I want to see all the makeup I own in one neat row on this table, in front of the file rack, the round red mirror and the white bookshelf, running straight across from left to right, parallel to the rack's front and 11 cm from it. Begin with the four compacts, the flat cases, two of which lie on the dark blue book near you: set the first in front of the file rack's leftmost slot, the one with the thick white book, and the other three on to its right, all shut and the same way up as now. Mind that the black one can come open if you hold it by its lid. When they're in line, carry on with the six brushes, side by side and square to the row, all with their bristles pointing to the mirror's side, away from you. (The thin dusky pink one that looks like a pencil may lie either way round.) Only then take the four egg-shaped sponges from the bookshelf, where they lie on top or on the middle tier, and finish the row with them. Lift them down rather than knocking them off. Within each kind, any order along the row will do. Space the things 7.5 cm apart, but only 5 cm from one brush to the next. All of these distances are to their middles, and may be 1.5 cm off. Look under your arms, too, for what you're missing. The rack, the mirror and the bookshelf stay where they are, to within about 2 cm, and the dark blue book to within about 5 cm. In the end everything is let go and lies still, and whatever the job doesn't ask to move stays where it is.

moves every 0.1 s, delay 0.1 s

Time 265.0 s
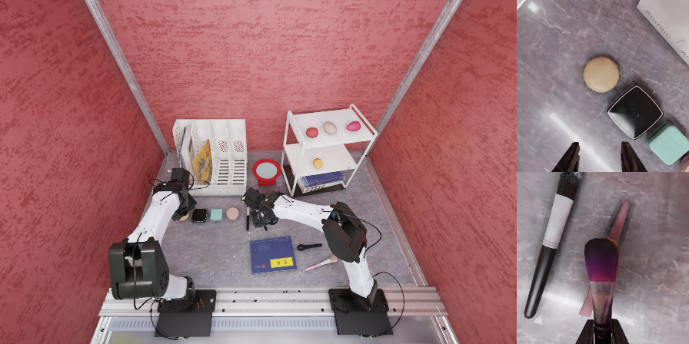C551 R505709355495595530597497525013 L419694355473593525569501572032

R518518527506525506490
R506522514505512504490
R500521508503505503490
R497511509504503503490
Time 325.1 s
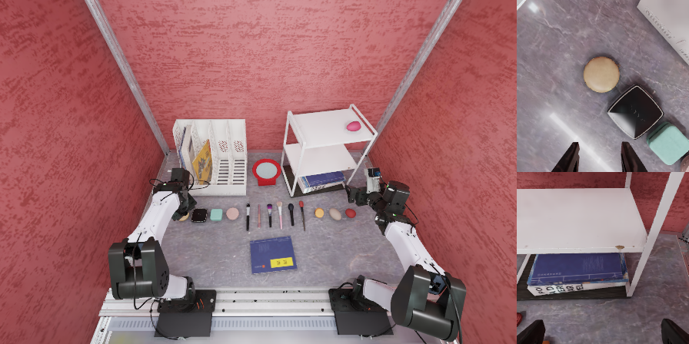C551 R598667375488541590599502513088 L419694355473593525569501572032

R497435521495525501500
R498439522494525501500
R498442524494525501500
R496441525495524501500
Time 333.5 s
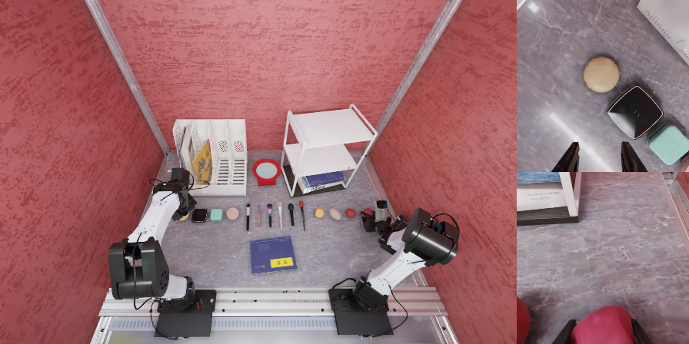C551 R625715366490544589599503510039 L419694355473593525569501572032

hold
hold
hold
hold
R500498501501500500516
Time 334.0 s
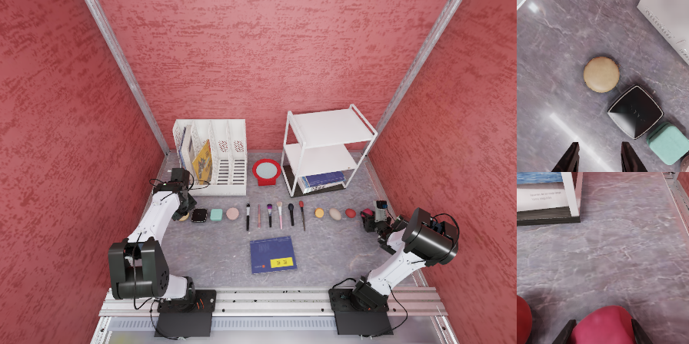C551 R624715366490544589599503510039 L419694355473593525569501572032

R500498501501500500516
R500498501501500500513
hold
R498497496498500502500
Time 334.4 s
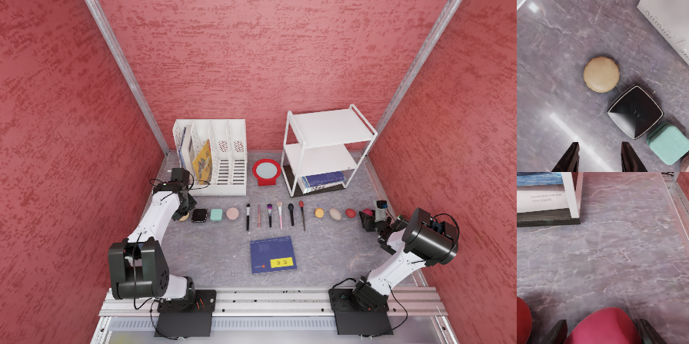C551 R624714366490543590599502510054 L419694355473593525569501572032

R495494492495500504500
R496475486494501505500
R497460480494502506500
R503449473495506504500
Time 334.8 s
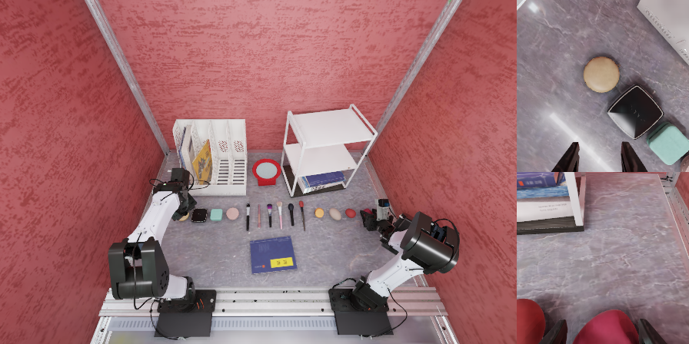C551 R624708365490543590599503510054 L419694355473593525569501572032

R508447468496510504500
R509466472496510503500
R509483478497508503500
R505503488495505505500
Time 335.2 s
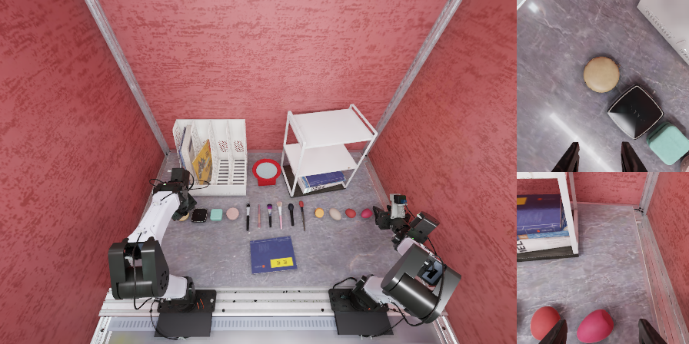C551 R627687357499539592600498502054 L419694355473593525569501572032

R503509493495503505500
R501507497496502504500
R502504498497502503500
R503503498497502502500
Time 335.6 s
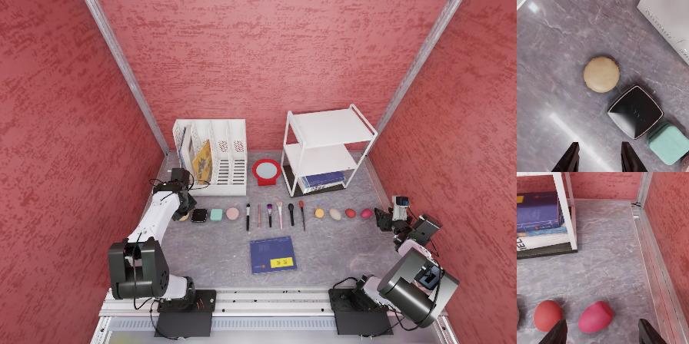C551 R627688355500541591600501500054 L419694355473593525569501572032

R503503499498502502500
R504501499
R504499500
R504499500
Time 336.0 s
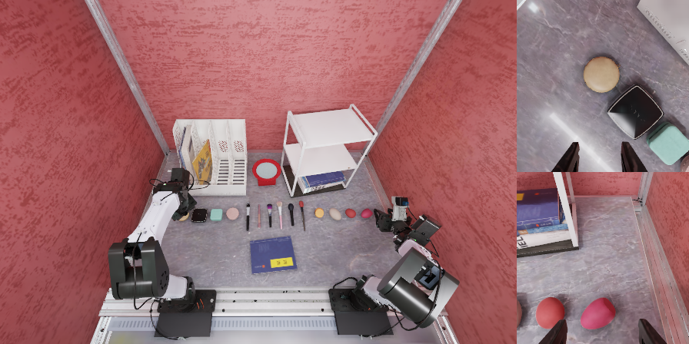C551 R627689355499542591600503500054 L419694355473593525569501572032

R503499501
R503499501
R502500501
hold
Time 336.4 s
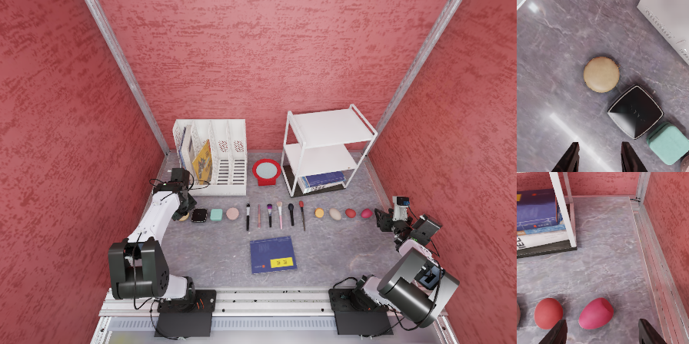C551 R627689355500543590600503498054 L419694355473593525569501572032

hold
hold
hold
hold
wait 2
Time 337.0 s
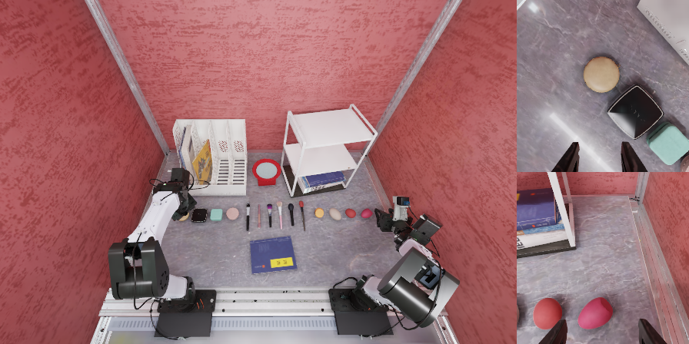C551 R628689355501543590600503498054 L419694355473593525569501572032

hold
hold
hold
hold
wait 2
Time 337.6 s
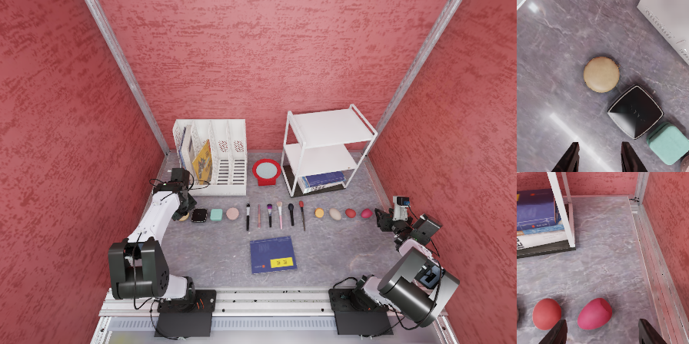C551 R628689355501543590600503498054 L419694355473593525569501572032

done
